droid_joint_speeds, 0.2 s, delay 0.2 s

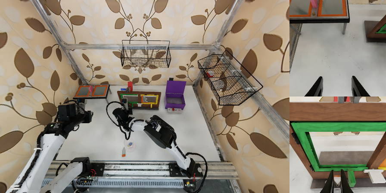R joints 57 132 86 25 58 16, 428 87 115, 98 -4 -19, -4 -100 2, 10. L joints 3 55 50 -41 2 2, 288 318 199, 71 0 -71, 0 -100 0, 45. Camera -55 -54 801, 63 0 -78, 0 -100 0

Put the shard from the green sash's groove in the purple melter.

[0.00, 0.00, -0.01, 0.00, 0.00, 0.00, 0.93, 0.00, 0.00, 0.00, 0.00, 0.00, 0.00, 0.53]
